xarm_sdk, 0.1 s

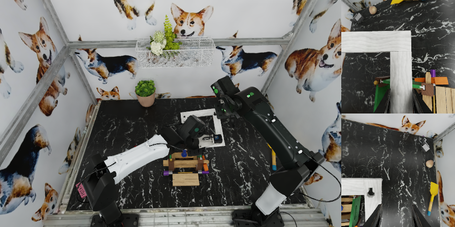R 365 -189 313, 59 -20 -78, 0 -97 26, 42. L 257 -85 215, 31 -60 -74, -93 -5 -36, 29. Camera -130 61 891, 64 -1 -76, -3 -100 -1
right.set_servo_cartesian([364.6, -189.5, 313.3, 162.0, -34.5, 10.7])
right.set_gripper_position(379)
left.set_servo_cartesian([257.4, -84.7, 214.7, -154.0, -34.8, -102.7])
left.set_gripper_position(266)

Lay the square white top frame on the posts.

right.set_gripper_position(377)
left.set_servo_cartesian([228.2, -50.6, 205.3, -166.5, -33.0, -97.2])
left.set_gripper_position(0)
